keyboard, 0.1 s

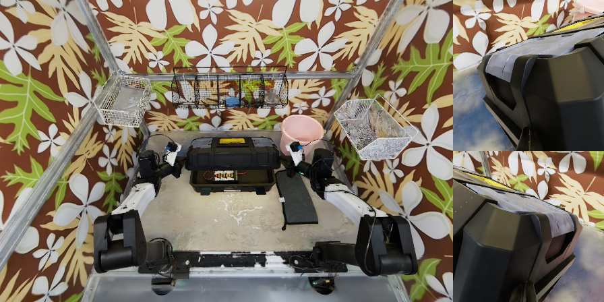R 226 670 485, -66 33 68, 73 3 69, 0. L -195 675 492, 63 33 70, 76 -6 -65, 0. Camera 874, -1 78 62, 100 2 0

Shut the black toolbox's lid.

R> f10 s6 L> f10 s6
